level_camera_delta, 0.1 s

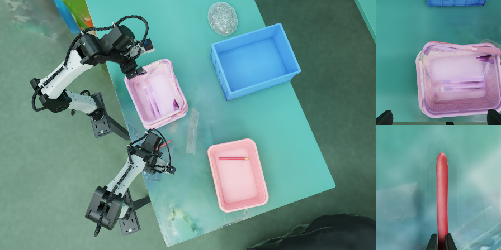R -145 1325 70, 19 97 -12, -40 -3 -92, 8. L -186 1042 443, 46 87 18, 33 2 -94, 94. Camera 1362, 0 98 19, 100 0 0

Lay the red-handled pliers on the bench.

R506518503501502498492
